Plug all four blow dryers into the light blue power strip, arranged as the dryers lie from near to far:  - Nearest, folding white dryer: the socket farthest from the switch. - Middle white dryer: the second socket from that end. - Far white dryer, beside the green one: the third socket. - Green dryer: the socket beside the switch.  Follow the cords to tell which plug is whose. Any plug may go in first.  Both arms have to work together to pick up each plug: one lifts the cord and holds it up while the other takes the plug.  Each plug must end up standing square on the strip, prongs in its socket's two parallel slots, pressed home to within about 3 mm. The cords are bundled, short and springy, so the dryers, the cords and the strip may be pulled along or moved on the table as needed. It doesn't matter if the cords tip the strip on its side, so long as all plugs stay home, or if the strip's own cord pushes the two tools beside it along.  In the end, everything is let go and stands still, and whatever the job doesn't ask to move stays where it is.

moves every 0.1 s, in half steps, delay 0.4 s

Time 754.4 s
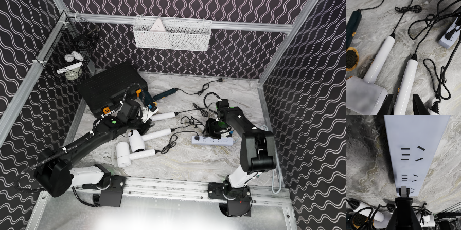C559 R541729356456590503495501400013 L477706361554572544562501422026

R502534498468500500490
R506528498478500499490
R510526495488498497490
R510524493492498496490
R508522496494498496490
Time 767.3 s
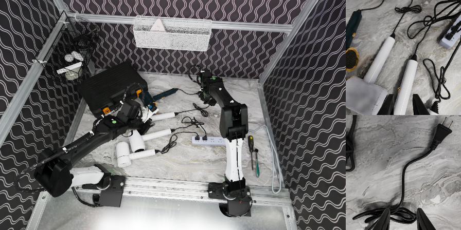C559 R556732410520594527581500441034 L478706361554572544562501422026

R517524523506510502500
R511520521506508502500
R511524517504506502500
R513524513502506502500
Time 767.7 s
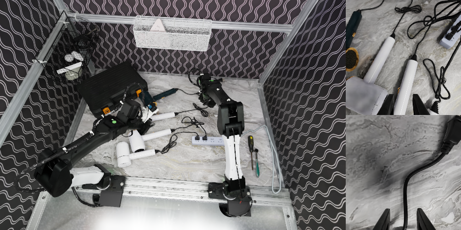C559 R558742414522595524578498438034 L478706361554572544562501422026

R513520511
R510514507
R510514503
R510514501498504500466
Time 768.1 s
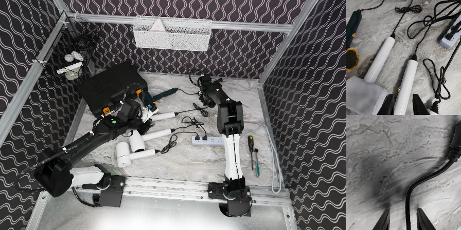C559 R559746416522594525578499437034 L478706361554572544562501422026

R510514501498504500466
R510514497498504500487
R510514495
R510514495
